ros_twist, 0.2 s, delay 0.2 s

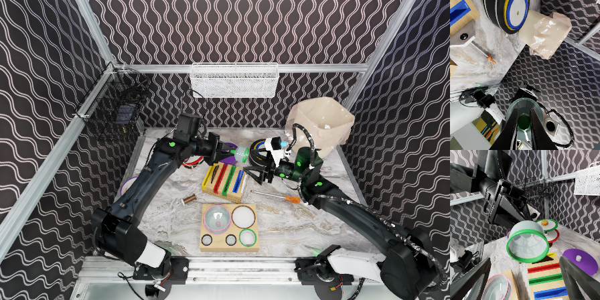R 283 -25 308, 36 93 -6, 91 -37 -19, 90. L 315 39 320, 22 -87 -44, 60 -23 77, 16. Camera -130 56 870, 63 1 -77, 1 -100 -1

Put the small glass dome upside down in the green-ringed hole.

right_twist: {linear: {x: 0.009, y: 0.020, z: -0.001}, angular: {x: 0.00, y: 0.00, z: 0.00}}
right_gripper: {position: 0.092}
left_twist: {linear: {x: 0.002, y: 0.001, z: -0.002}, angular: {x: 0.00, y: 0.00, z: 0.00}}
left_gripper: {position: 0.000}
